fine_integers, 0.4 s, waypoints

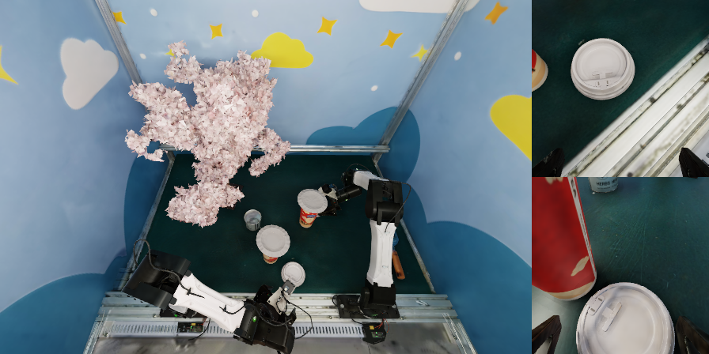R 404 -191 37, -13 86 -50, 99 14 -3, 91. L 12 -5 64, 52 -46 -72, -67 -74 -1, 91. Camera -132 56 888, 64 -1 -77, 0 -100 1
40359,-19098,3712,-14631,-16520,-8118,9099,1174,-466,6421,25135,-9717,10137,9071

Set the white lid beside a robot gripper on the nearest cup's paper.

40756,-18297,2312,-14723,-16553,-8225,9157,1209,-460,6486,25131,-9702,10228,9151
